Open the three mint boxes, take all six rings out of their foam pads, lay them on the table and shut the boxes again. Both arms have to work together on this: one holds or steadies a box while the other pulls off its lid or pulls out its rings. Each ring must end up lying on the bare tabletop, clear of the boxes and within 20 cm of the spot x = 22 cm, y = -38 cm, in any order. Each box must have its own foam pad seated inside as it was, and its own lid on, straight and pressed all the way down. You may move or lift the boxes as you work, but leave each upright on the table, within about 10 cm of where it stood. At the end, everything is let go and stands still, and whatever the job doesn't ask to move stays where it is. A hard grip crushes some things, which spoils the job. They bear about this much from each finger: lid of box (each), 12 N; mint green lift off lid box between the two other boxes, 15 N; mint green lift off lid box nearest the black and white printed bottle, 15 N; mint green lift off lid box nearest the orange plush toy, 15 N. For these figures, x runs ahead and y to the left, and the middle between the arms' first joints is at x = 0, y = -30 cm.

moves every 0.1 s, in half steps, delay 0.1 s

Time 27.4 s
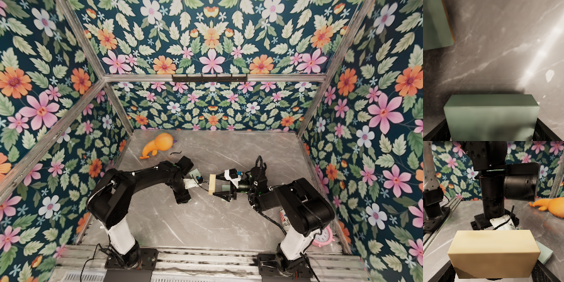C548 R497675341401505509509501600075 L458710346506600504538501407081

L486512485493500505500
L488506486493500503500
L486504485493500505500
L487504483493500505500
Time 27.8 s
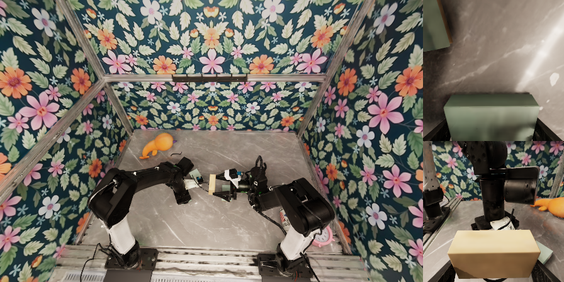C548 R497675341401505509509501600075 L459711346506600504538501407081

L487504483493500505500
L487504483493500505500
L485504483493500505500
L485504483493500505500
L485504483493500505500
L485504483493500505500
L485504483493500505500
L485504481493500505500
L485504481493500505500
L485504481491500504500
L485504481491500504500
L485504481491500506500
L485504481493500505500
L485502483493500505500
L485502483493500505500
L485504481493500505500
L485504483493500505500
L485502483493500505500
L485504481491500504500
L485504481491500506500
L485504481493500505500
L485502483493500505512
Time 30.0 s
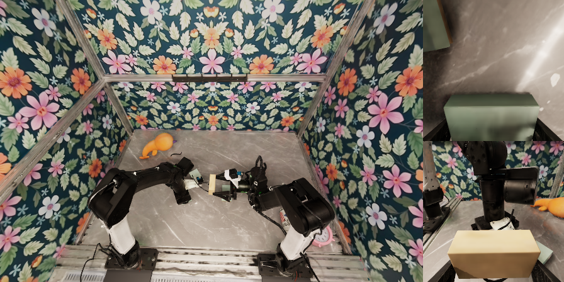C548 R497675341401505509509502600075 L459711346506600504538502407081

L485502483493500505512
L485502483493500505508
L485502483493500505500
L487502483493500505500
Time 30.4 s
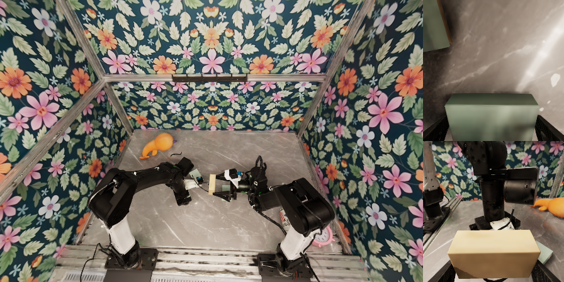C548 R497675341401505509509502600075 L458711346506600504538502407092

L487502483493500505500
L485486483493500505500
L487470483493500505500
L487454483493500505500
L488438488493500503500
L494430489497502495500
L499432486498504489500
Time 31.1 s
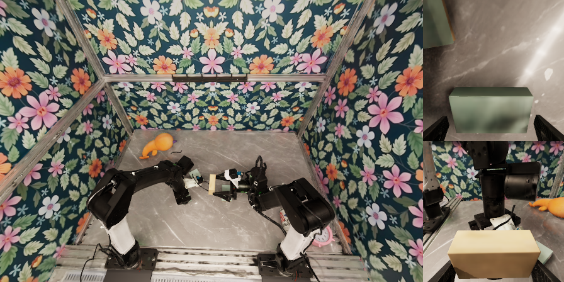C548 R497675341401505509509502600075 L458708346506600503538501407092

L506438479498510477500
L516444479497514463500
L522446480499518453483
L527454477499522449483
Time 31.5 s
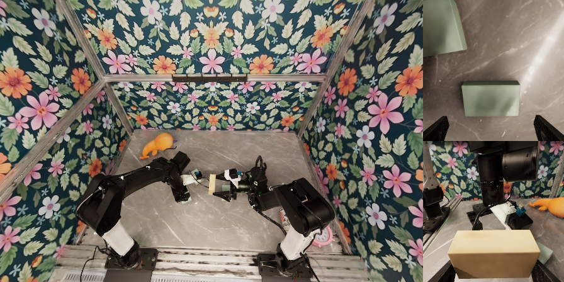C548 R497675341401505509509502600075 L460699346519598506536499407086

L535454478502524445490
L542452481505526442500
L544448484505526440484
L546446484507526440484
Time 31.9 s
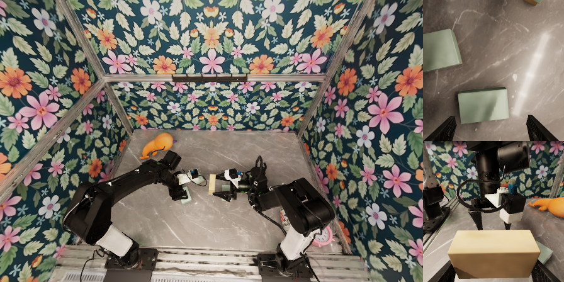C548 R497675341401505509509502600075 L463695345539592506529493405073

L546444484507526438491
L546442484507526438500
L546440484510526437485
L545436486510526435485
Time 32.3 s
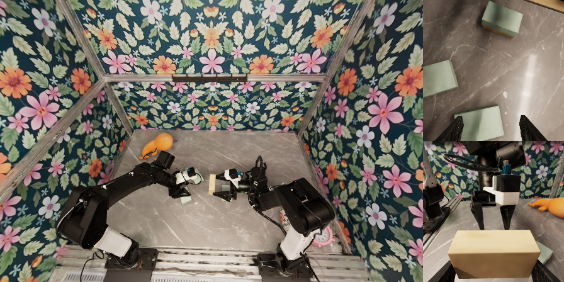C548 R497675341401505509509502600075 L469691344562578504520489403058

L544434484512526435491
L543430486512524435500
L543428486514524435484
L541426487514524434485
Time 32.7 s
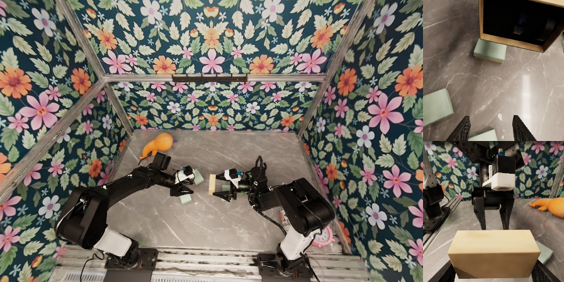C548 R497675341401505509509502600075 L475685343583556500507489401039

L539426489512522433478
L537426489512522433485
L537434489510522437492
L536438491511522439500
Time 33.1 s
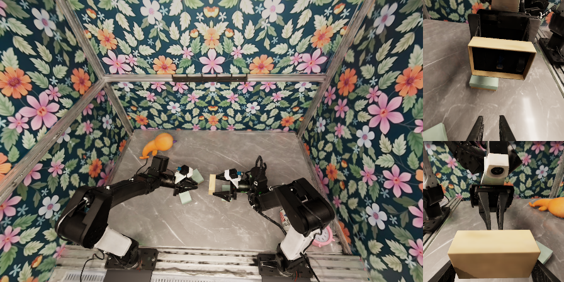C548 R497675341401505509509502600075 L481679343595531497499493400017

L536446491510520455500
L535448488512516470500
L531450487512512482500
L518464489508508487500
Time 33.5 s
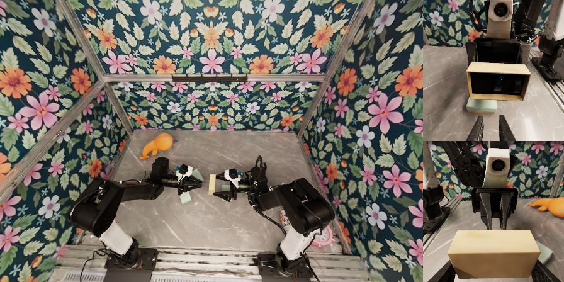C548 R497675341401505509509502600075 L486675343599515492493497400017

L514480492503506493500
L513490494501504496500
L518496491
L518498493
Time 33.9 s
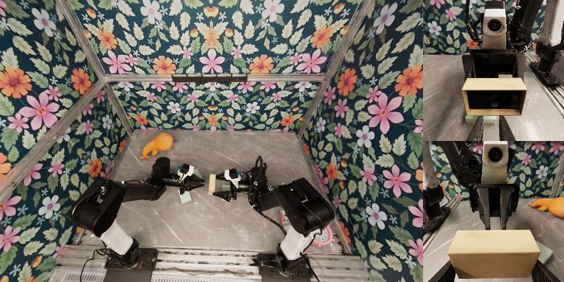C548 R497675341401505509509502600075 L488673342599512491491498400017

L516496499
L510496502
L505494505
L503494505
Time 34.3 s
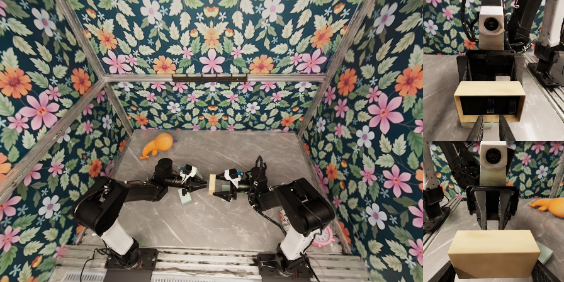C548 R497675341401505509509502600075 L491673341599512490490497401017

L501494504
L501494504
L502494502
L502494502
L502494502
L502494502
L502494502
L502494502
L502494502
L502494502
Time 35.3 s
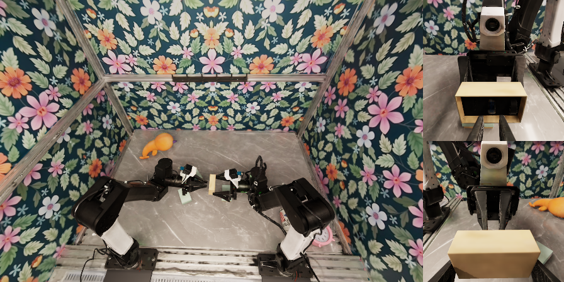C548 R497675341401505509509502600075 L491673341599512490490497400017

hold
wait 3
L502502498
L504506499
L507508497
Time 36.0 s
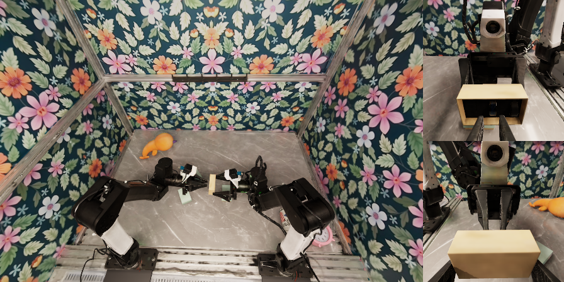C548 R497675341401505509509502600075 L491673341599512490490498401017

L509510498
L510510500
L510508500
L510506502
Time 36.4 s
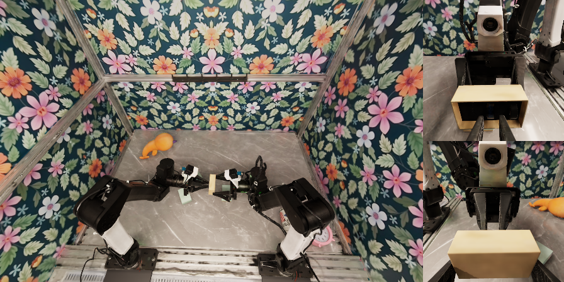C548 R497675341401505509509502600075 L493674341599512489489498401017

L510502502
L510502502
L512500502
L507502503
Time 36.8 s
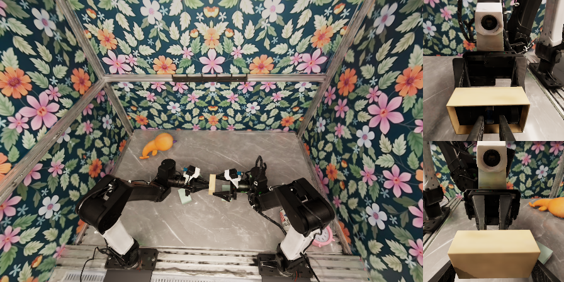C548 R497675341401505509509502600075 L494674340599512489489498401017

L505500505
L501502504
hold
hold
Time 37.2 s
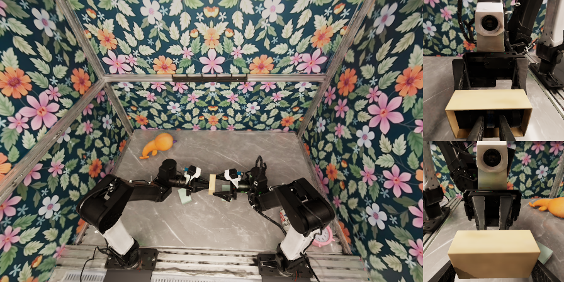C548 R497675341401505509509502600075 L495674340599512490490499401017

hold
hold
L500502502500500500495
L500500502500500500495
L500500500500500500494
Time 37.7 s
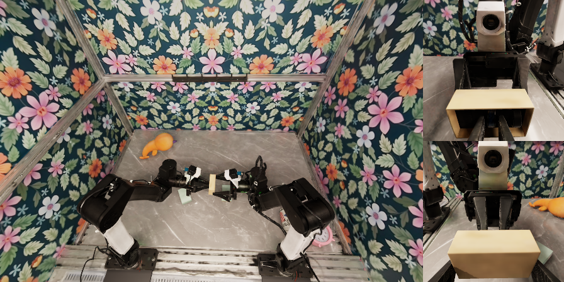C548 R497675341401505509509502600075 L495674341599512490490498401013

L500500500500500500495
L500500500500500500495
L500500500500500500495
L500500500500500500495
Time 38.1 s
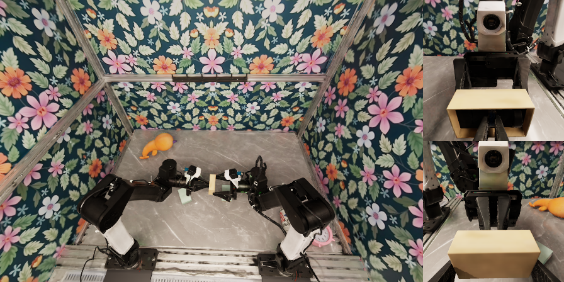C548 R497675341401505509509502600075 L495674341599512490490498400007

L500500500500500500495
L500500500500500500506
hold
L486498501
L473498503
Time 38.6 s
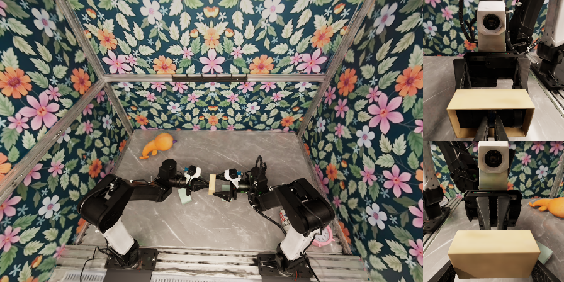C548 R497675341401505509509502600075 L495674341599512490490498400007

L461498501
L453498499
L449498492
L449502488
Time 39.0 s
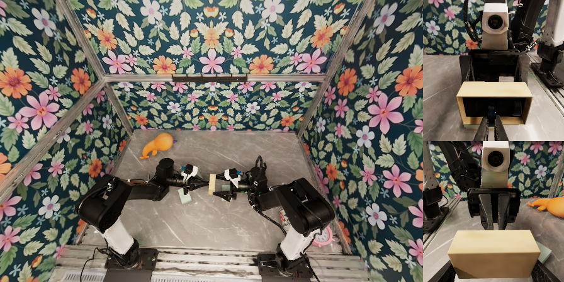C548 R497675341401505510510501599075 L490674343599512492492498400007

L456514472514506511500
L463528458525508519500
L469538447534510527500
L470552445537508531500
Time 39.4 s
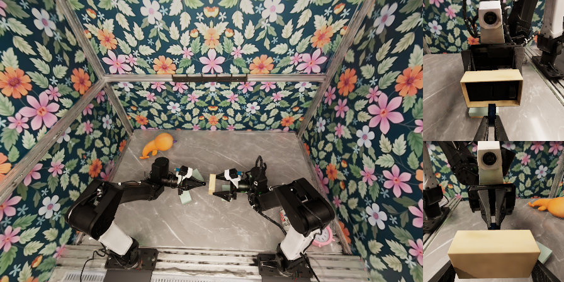C548 R497675341401505509509502600075 L485675341598518492490509401007

L471564448538506536500
L469566447540504536500
L470568444540504536500
L470568445540504538500
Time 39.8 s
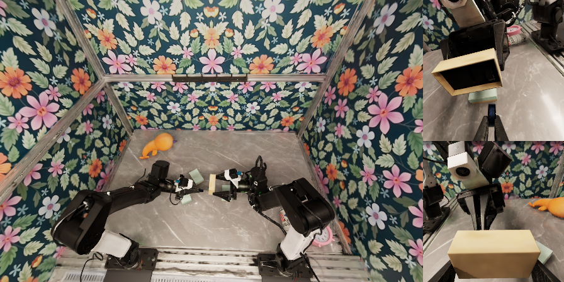C548 R497675341401505509509502600075 L482681335594534496486528405007

L470564452542502538500
L470562456542502536500
L468562455542502536500
L467562457542502536500
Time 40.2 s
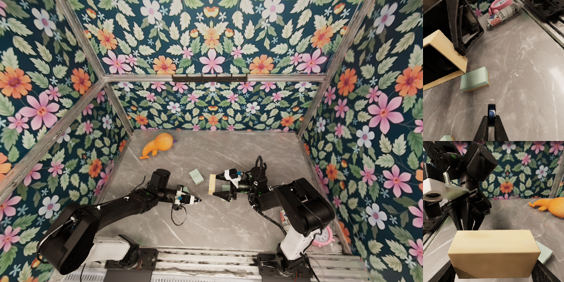C548 R497675341401505509509502600075 L479688328587549504479545413007

L467560459542500536500
L466560463542500536500
L465560467542498538500
L465558471544498539500
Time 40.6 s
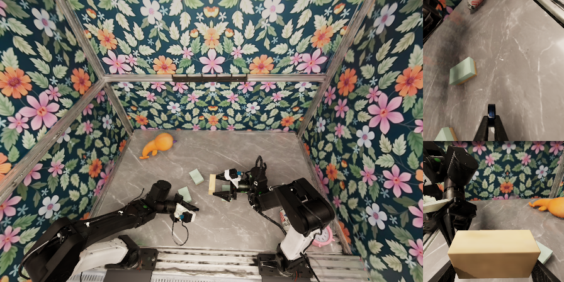C548 R497675341401505509509502600075 L477695321579560514468559425007

L470558478538496534500
L472556489533496529500
L476542500525494521500
L484532507516494511500
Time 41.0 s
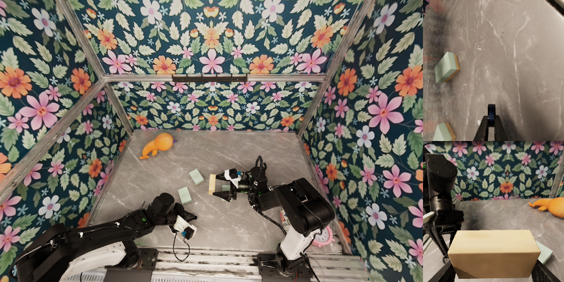C548 R497675341401505509509502600075 L474703316569568523458564436007

L492526509511496506500
L497528506506498503500
L498520500
L500514500
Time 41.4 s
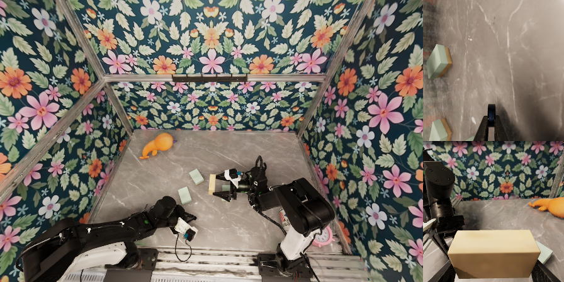C548 R497675341401505509509502600075 L473707318567570527458565437008

L500514498
L500520498
L499522496
L498516498
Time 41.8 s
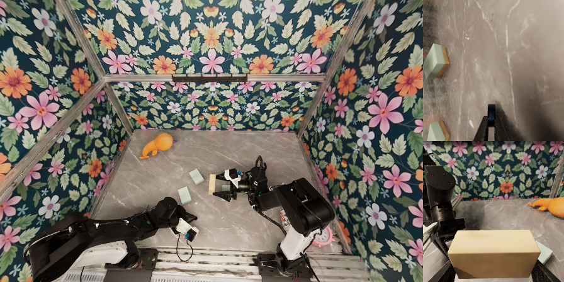C548 R497675341401505509509502600075 L474709318567569527458566437008

L498508498
L497504495
L495504495
L493506493
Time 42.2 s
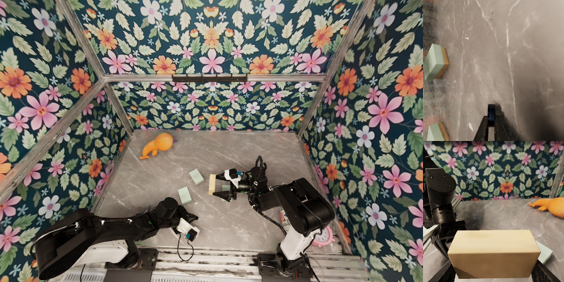C548 R497675341401505509509502600075 L475709319567568528458567438008

L491508492
L491508492
L491508492
L491508492
L491508492
L491508492
L493506493
L495504495
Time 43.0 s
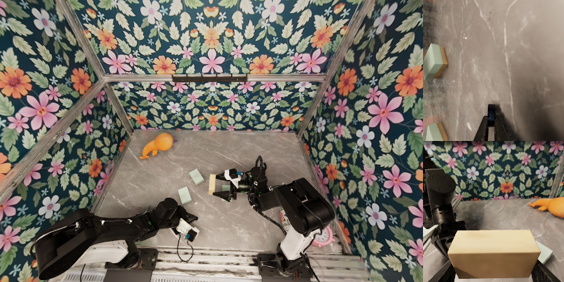C548 R497675341401505509509502600075 L474710318567569528458566438008

hold
hold
hold
hold
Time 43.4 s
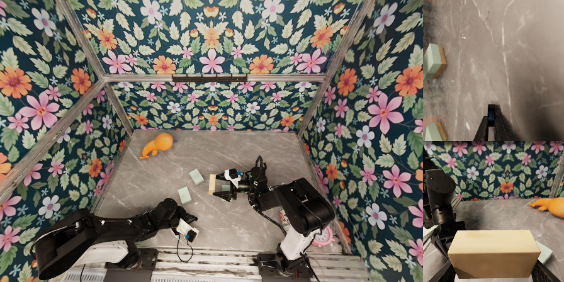C548 R497675341401505509509502600075 L474710318567569528458566438008

L498500498500500500514
L498500498500500500513
L500500498500500500509
hold
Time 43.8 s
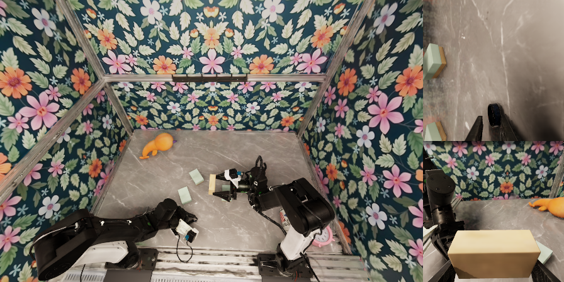C548 R497675341401505509509502600075 L474710318567568528458566438019

hold
hold
L493488497
L485478495
L477470492
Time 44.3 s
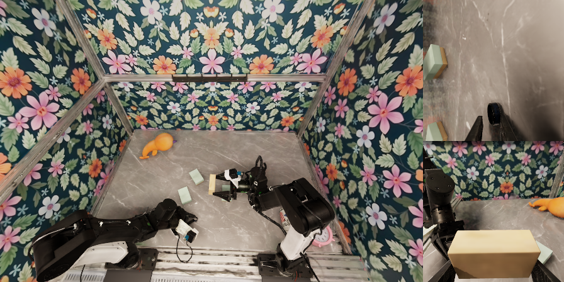C548 R497675341401505509509502600075 L474707318569566529460568439019

L470476486497502506500
L473480491497508504500
L484476497502516498500
L502466511510524488500
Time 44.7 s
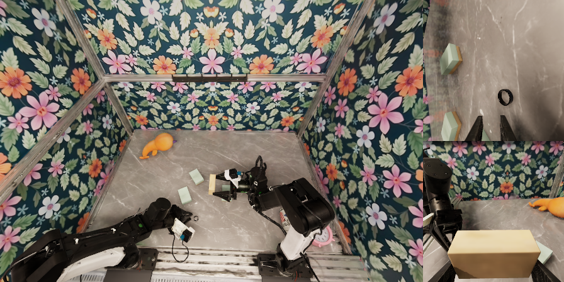C548 R497675341401505509509502600075 L470702318570564531461571441019

L517452517516532479500
L530438524524538472500
L539424530529542465500
L545414531534544462500
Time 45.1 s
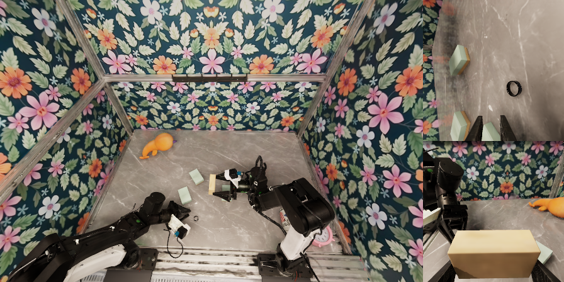C548 R497675341401505509509502600075 L470699322578557527461577449019

L545408533538544458500
L545406531540544459500
L541408532540544459500
L539406532540544459500
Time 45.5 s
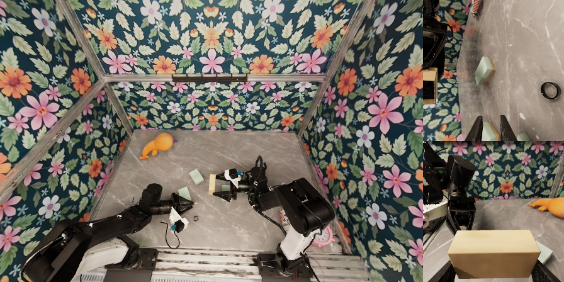C548 R497675341401505509509502600075 L474691327588542521467587464019

L535408531540542459500
L533410529540542459500
L532414526538542460500
L535424521535536464500
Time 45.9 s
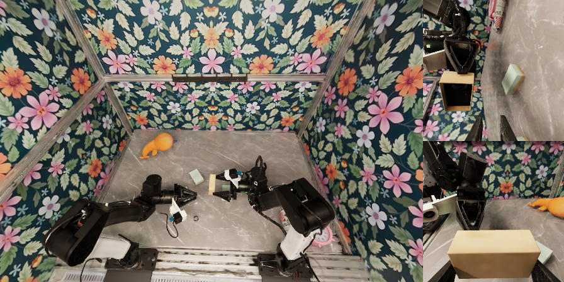C548 R497675341401505509509502600075 L479681334597523511479596482019

L534434514530530469500
L524452504520522479500
L524464500513514486500
L527476497507510493500
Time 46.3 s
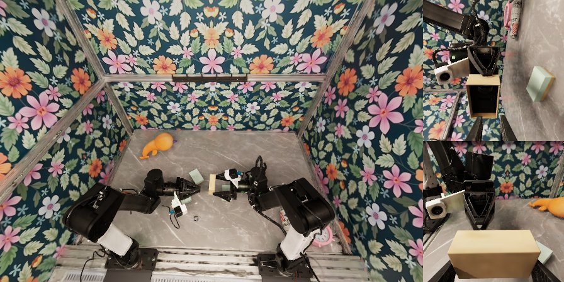C548 R497675341401505509509502600075 L484674337600509501491600497019

L529488497501508496500
L520496504
L517500509
L518500512
